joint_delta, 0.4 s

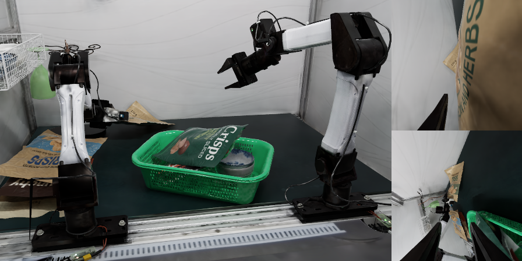R joints 15 84 70 -21 -25 75, 398 -118 262, 60 60 -52, -38 -36 -85, 48. L joints 4 133 83 25 33 102, 605 263 94, 81 -48 -34, -31 14 -94, 32. Camera -674 168 507, 92 -16 -36, -17 -98 0

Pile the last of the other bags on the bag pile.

R500500500500500500499 L500496500500494501481
